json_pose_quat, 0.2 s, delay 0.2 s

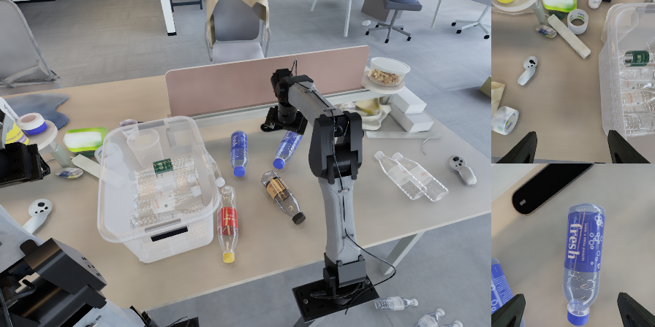R 521 -278 136, 34 -21 -92, -59 -80 -3, 92. L 305 387 339, 54 3 -84, 6 -100 1, 70. Camera -115 45 719, 65 -18 -74, -26 -97 0
{"right": {"position": [0.521, -0.278, 0.136], "rotation": [0.049, 0.929, -0.309, 0.197], "gripper": 0.092}, "left": {"position": [0.305, 0.387, 0.339], "rotation": [0.006, -0.959, -0.032, -0.283], "gripper": 0.070}}

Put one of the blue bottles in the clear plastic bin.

{"right": {"position": [0.525, -0.293, 0.110], "rotation": [0.074, 0.916, -0.345, 0.191]}}
